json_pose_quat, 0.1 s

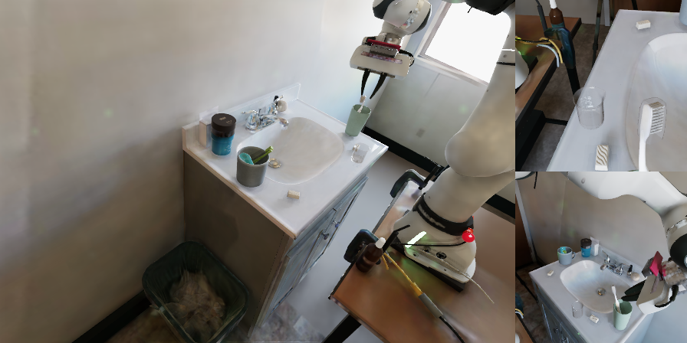R 378 -267 174, -20 63 -75, 97 24 -6, 28. Camera 117 742 579, 41 -63 -66, -75 -65 15
{"arm": {"position": [0.378, -0.267, 0.174], "rotation": [0.296, -0.586, -0.729, -0.193], "gripper": 0.028}}

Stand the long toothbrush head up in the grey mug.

{"arm": {"position": [0.372, -0.248, 0.157], "rotation": [0.278, -0.586, -0.734, -0.204]}}
